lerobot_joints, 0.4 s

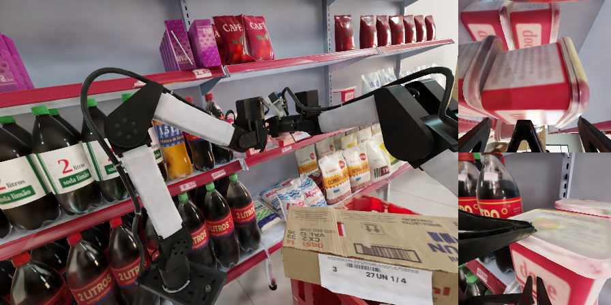R joints 38 141 126 13 -49 0, 441 208 685, 4 100 -1, 100 -4 -2, 3. L joints -29 86 50 33 -51 -90, 427 216 697, 93 38 -2, 3 -1 100, 91. Camera -210 -28 813, 83 48 -28, 45 -88 -19
{"right_j1.pos": 38.3, "right_j2.pos": 141.0, "right_j3.pos": 125.7, "right_j4.pos": 13.3, "right_j5.pos": -49.5, "right_j6.pos": -0.5, "right_grip.pos": 3, "left_j1.pos": -28.9, "left_j2.pos": 85.6, "left_j3.pos": 50.3, "left_j4.pos": 32.9, "left_j5.pos": -50.6, "left_j6.pos": -90.2, "left_grip.pos": 99}

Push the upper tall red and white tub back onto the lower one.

{"right_j1.pos": 38.3, "right_j2.pos": 141.1, "right_j3.pos": 125.7, "right_j4.pos": 13.1, "right_j5.pos": -49.2, "right_j6.pos": -0.4, "right_grip.pos": 2, "left_j1.pos": -28.9, "left_j2.pos": 85.6, "left_j3.pos": 50.3, "left_j4.pos": 32.9, "left_j5.pos": -50.6, "left_j6.pos": -90.2, "left_grip.pos": 100}
